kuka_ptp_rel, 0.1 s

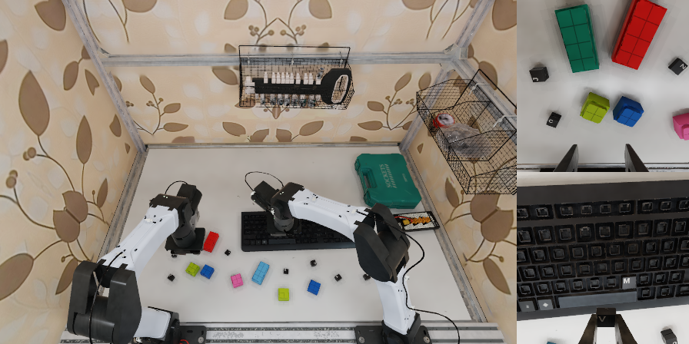R joints 47 120 95 -61 11 48, 302 -22 68, 17 -7 -98, -3 -100 7, 14. L joints -11 81 57 -67 0 -11, 218 262 103, -2 0 -100, -1 -100 0, 36. Camera -123 52 905, 63 1 -78, 0 -100 -1

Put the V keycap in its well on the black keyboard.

R: PTP_REL {A1 0.39, A2 0.98, A3 1.09, A4 0.01, A5 0.45, A6 0.04}
R: GRIP(0.0)
L: GRIP(35.9)
